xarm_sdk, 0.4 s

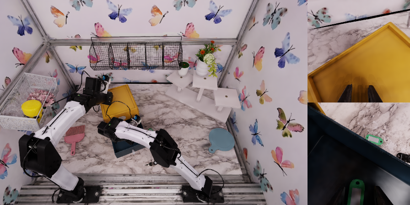R 286 46 96, 46 -35 -82, -60 -80 0, 40. L 451 186 237, 70 -18 -69, -25 -97 -1, 21. Camera -117 -62 893, 62 0 -78, 0 -100 0
right.set_servo_cartesian([285.5, 46.4, 95.6, -180.0, -35.1, -37.1])
right.set_gripper_position(393)
left.set_servo_cartesian([450.9, 185.7, 236.9, -179.4, -46.5, -15.1])
left.set_gripper_position(202)

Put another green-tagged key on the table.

right.set_servo_cartesian([284.2, 46.4, 93.5, -180.7, -34.7, -36.7])
right.set_gripper_position(331)
left.set_servo_cartesian([437.1, 190.7, 210.6, -179.6, -41.1, -15.0])
left.set_gripper_position(195)
